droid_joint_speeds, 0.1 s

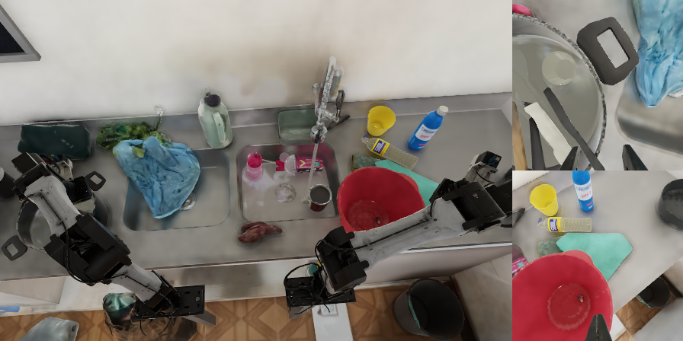R joints -77 80 98 -72 -29 -30, 152 -523 341, 58 -38 -72, -59 -80 -5, 0. L joints 43 98 88 -61 9 22, 300 476 179, 34 11 -94, 32 -95 1, 36. Camera -129 -40 988, 51 -2 -86, -7 -100 -2

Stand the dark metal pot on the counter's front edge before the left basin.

[-0.09, 0.01, 0.07, -0.08, 0.08, 0.04, 1.00, 0.00, 0.00, 0.00, 0.00, 0.00, 0.00, 0.62]
